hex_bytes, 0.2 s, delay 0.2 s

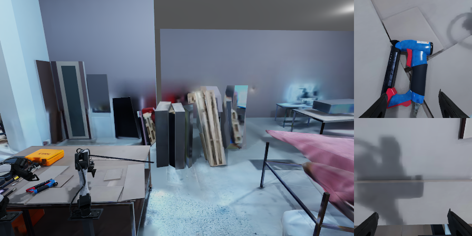R -849 923 1376, 3 100 -6, 100 -3 4, 92. L -1280 890 1297, 29 78 56, 89 -1 -46, 68. Camera 1041, 0 24 97, 100 0 0

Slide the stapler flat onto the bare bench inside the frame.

84E7918ED80F7B97FD0007B18088D17FD839832438
